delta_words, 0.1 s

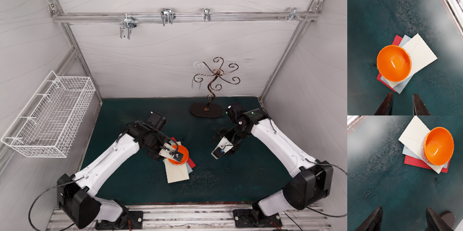R 198 695 380, -42 91 0, -68 -31 66, 60. L -35 686 348, 39 91 12, -47 31 -83, 24. Camera 883, -1 77 64, 100 1 0

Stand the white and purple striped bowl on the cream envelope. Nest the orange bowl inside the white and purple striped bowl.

R tipaway 0 open 1 L down 3 tipaway 0 open 1
